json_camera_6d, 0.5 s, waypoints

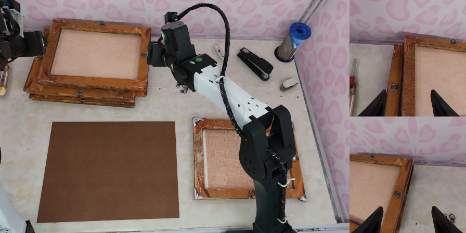R -43 -209 865, -35 -42 84, 93 -8 35, 72. L -420 -224 844, 6 -35 94, 100 -4 -8, 65. Camera 863, 9 -43 -90
{"right": {"position": [-0.043, -0.209, 0.865], "rotation": [0.081, -0.906, -0.415, 0.934, -0.076, 0.348], "gripper": 0.072}, "left": {"position": [-0.420, -0.224, 0.844], "rotation": [-0.065, -0.938, -0.342, 0.996, -0.039, -0.083], "gripper": 0.065}}

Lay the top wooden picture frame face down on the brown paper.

{"right": {"position": [-0.094, -0.206, 0.895], "rotation": [0.053, -0.963, -0.265, 0.912, -0.061, 0.405], "gripper": 0.072}, "left": {"position": [-0.413, -0.229, 0.874], "rotation": [-0.037, -0.987, -0.154, 0.978, -0.004, -0.208], "gripper": 0.064}}
